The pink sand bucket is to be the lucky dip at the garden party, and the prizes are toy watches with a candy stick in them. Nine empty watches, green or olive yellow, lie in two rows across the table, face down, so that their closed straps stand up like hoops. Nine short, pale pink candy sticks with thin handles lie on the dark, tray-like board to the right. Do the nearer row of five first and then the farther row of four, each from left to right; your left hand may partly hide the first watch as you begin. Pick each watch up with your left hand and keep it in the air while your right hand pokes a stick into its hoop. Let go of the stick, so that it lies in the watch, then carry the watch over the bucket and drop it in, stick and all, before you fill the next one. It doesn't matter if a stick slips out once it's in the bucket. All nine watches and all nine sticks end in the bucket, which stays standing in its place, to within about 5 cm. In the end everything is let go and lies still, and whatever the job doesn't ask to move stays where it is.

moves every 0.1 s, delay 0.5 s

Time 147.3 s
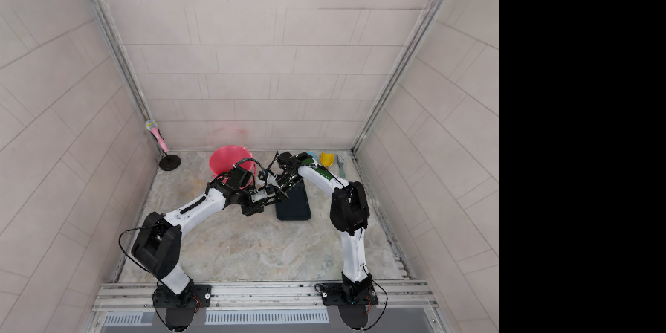C550 R513686358429559462516461409026 L512687357560577523480487597060

R568501518518525498500 L469480496495501502490
R572497508521530495500 L472461510498501501490
R572493509523533493500 L479449518500501500490
R572498508521533490500 L483447530502501498490
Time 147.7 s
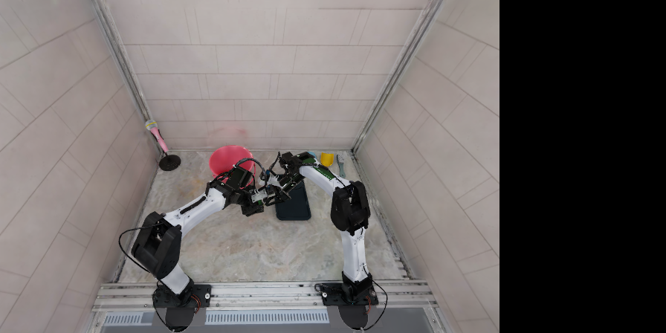C550 R518687360428559463516462409026 L511687356559578521480489597060

R573504506517534488500 L483458538501501498490
R568507505514532488500 L479482548500500499490
R564507504512530488500 L478495555500500499490
R554505504509525489500 L477505557501499499490
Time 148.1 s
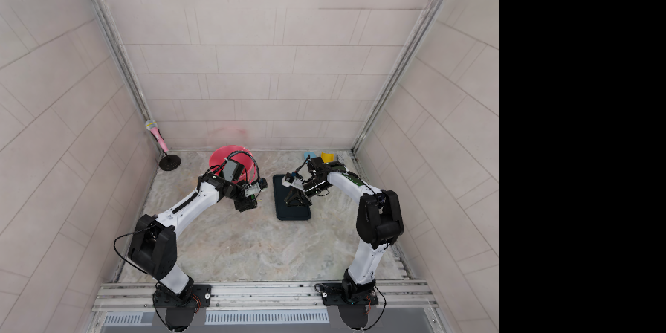C550 R545686358423564498483475405026 L504671363560576526477486596060

R546504504507521490500 L477507560502499499490
R534504504505515492500 L479510555503499498490
R526504503504511494500 L482513551503499498490
R517503505502506495500 L486520538502500499490
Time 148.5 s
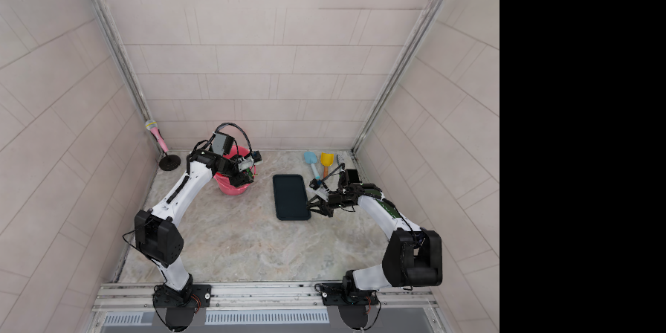C550 R563687355432568526454488412026 L499659380562572533472481594060

R512502506502504496500 L490523531502501499490
R509502507502503496500 L493523520501501499490
R508502506502503496500 L494520514500501499490
R508502506501503496500 L496514508
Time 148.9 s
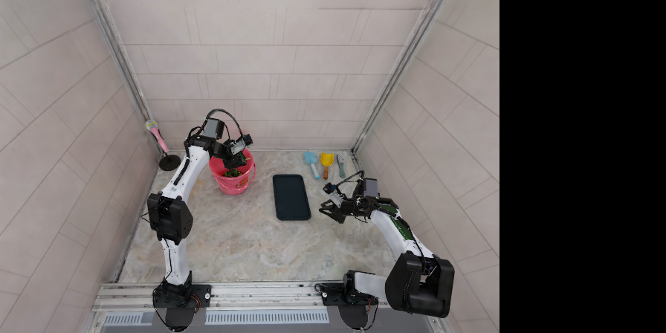C550 R573688353441570540440495420026 L491659400561569539467477592060

R508502506501503496500 L497514505
R507501505501502497500 L498515503
R505500505 L498516502498502500490
R503500503 L498516502497502501490
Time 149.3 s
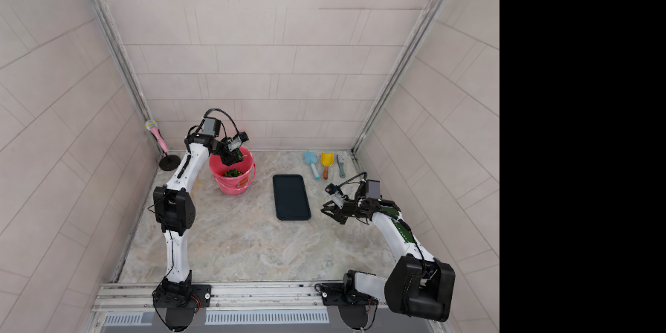C550 R574688353442570542439496421026 L489664408561568541465476591060

R501500502 L498516502497502501490
L497515501497501501490
L497508500
L499501498
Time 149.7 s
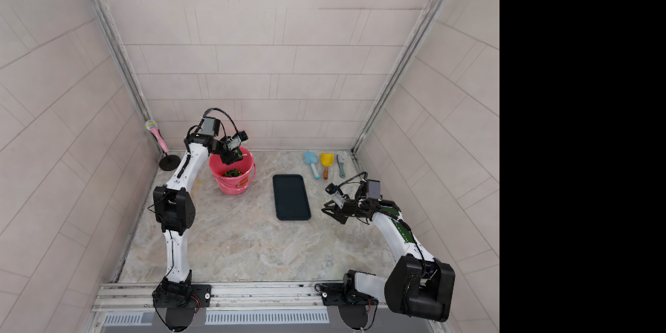C550 R576688354445571543437498422026 L489663408562567542465475590060

L500500498
L501500498
L500500498
R500498501
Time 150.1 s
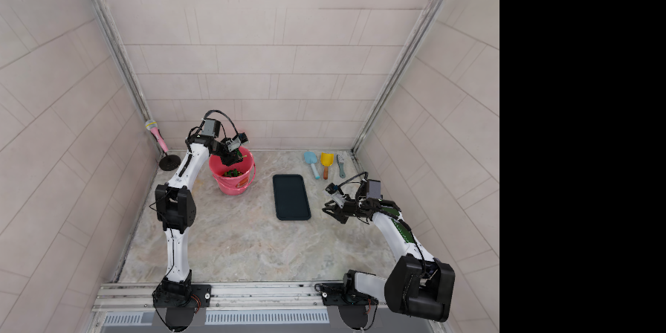C550 R576688355445572543437499423026 L488668409561568540466477591060

R500498501
hold
hold
hold
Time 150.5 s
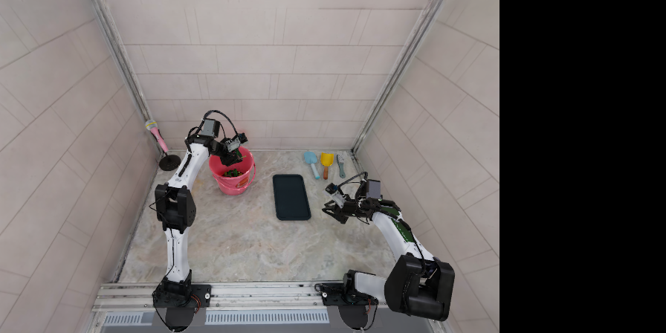C550 R576689355445572543437498423026 L488668409562568540467477591060

hold
R500500500500500500540 L501499500501500500529
R500500499500500500540 L501499500501500500529
R500500499500500500535 L500500498500500500519
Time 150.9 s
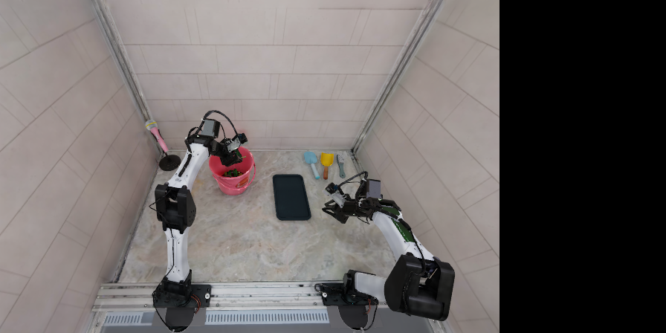C550 R576688355445572543437499423026 L488668409561568539467478592060

R500500499500500500515 L500500497499500500500
R499500499500500500508 L499496490497501500500
L498492482494502501500
L496483470493503501500
L494472462494504500500
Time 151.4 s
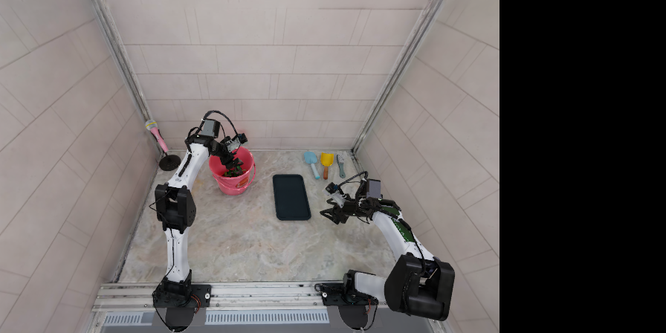C550 R576688355445572544437499423076 L488668409561569539467478592088

L491472447496505500500
L488472434497507499500
L485481423496507500500
L485488423495507500500
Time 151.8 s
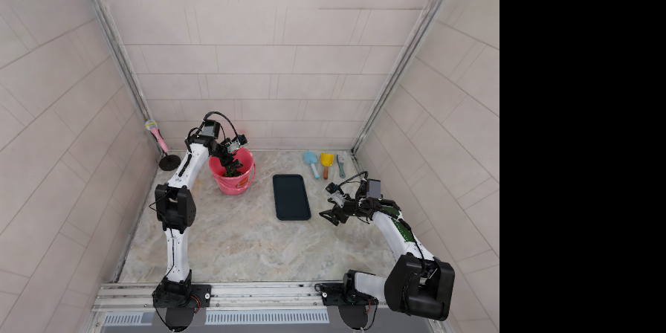C550 R576688355445572544437499423080 L488669405561571534468483593088

L485499426494507500500
L486506429493507500500
L487512436494506500500
L489514442495506500500
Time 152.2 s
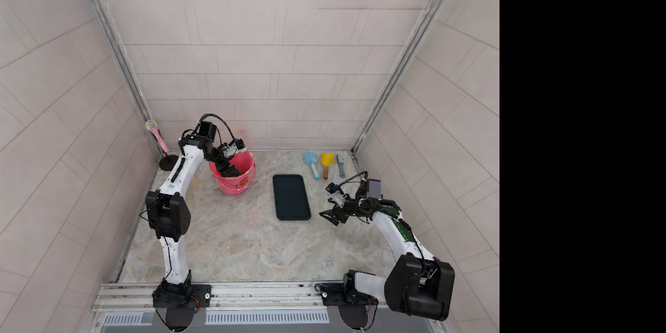C550 R576688355445572544437499423080 L484663387562574526473489596088

L491514452496505500500
L492512460496504500500
L495509472497503500500
L496506479
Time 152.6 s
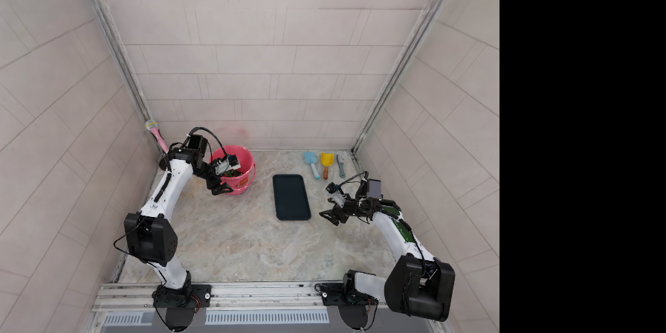C550 R576688355446571544437499423080 L479665365563576517478496598088

L498502486
L498499491
L499497494
L499498494
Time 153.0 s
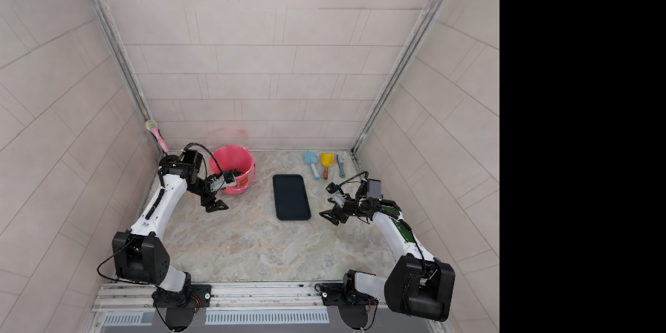C550 R576688355446571544437499423080 L477670351563577511482500598088

L499498494
L499498494
L500498495
L500499496
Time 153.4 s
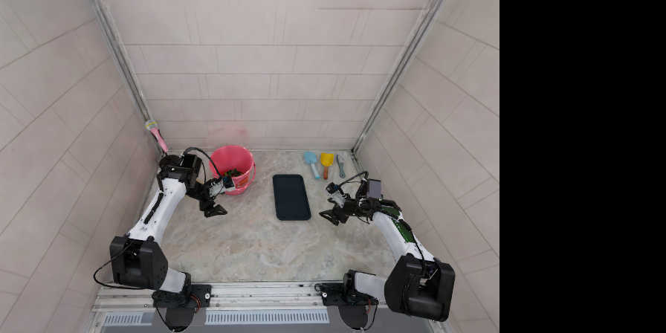C550 R576688355446571544437499423080 L476671349563577511483501599088

L500500498
hold
hold
hold
hold
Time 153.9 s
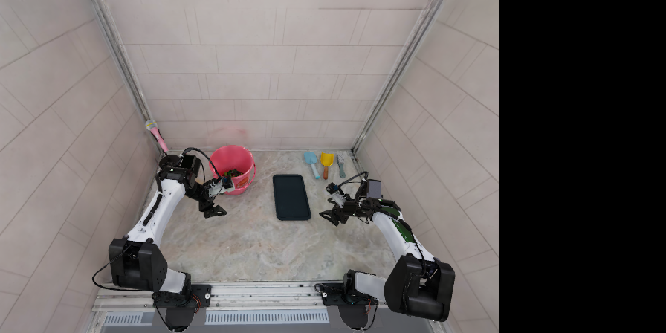C550 R576688355445572544437499423080 L476670348563577510483501599088

hold
hold
hold
hold
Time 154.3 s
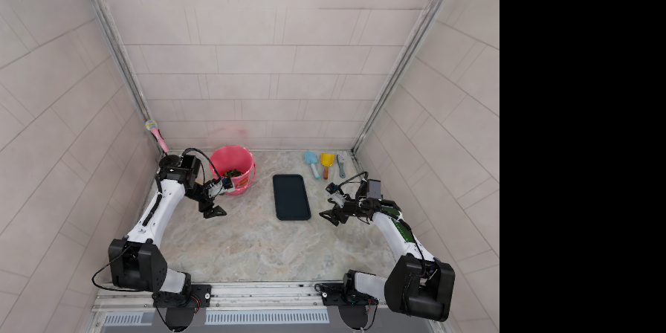C550 R576688355445572544437499423080 L476670348564577510483501599088

hold
hold
hold
hold
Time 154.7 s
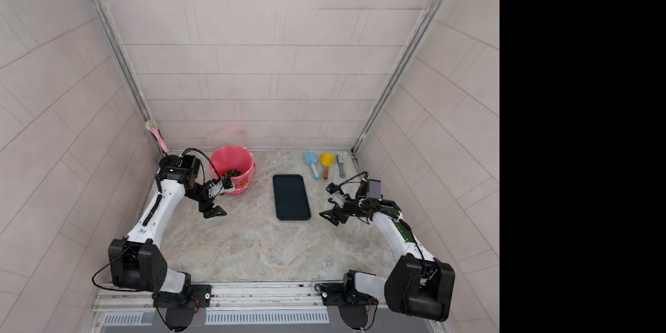C550 R576688355445572544437499423080 L476670348564577510483501599088

hold
hold
hold
hold
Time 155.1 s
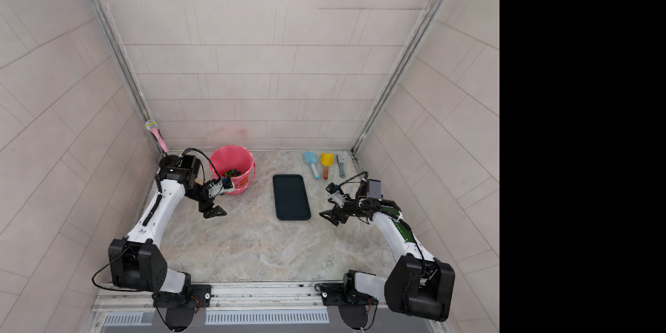C550 R576688355446572544437499423080 L476670348564577510483501599088

done
